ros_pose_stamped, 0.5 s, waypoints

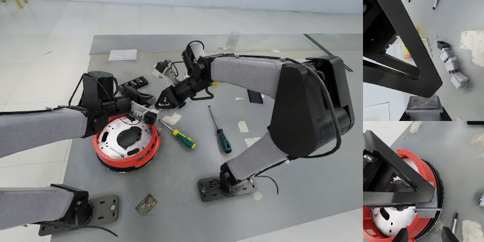R 290 -34 136, 12 73 -67, 74 -52 -43, 37. L 310 6 135, 50 -77 -40, -35 24 -90, 26. Camera -80 1 555, 55 -18 -81, -19 -98 9
right_pose: {position: {x: 0.2902, y: -0.0336, z: 0.1364}, orientation: {x: -0.844, y: -0.349, z: -0.215, w: 0.344}}
right_gripper: {position: 0.0375}
left_pose: {position: {x: 0.3104, y: 0.0060, z: 0.1353}, orientation: {x: -0.304, y: 0.780, z: -0.534, w: 0.113}}
left_gripper: {position: 0.0259}

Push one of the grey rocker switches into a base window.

right_pose: {position: {x: 0.3046, y: -0.0188, z: 0.1354}, orientation: {x: -0.845, y: -0.347, z: -0.219, w: 0.343}}
right_gripper: {position: 0.0380}
left_gripper: {position: 0.0149}
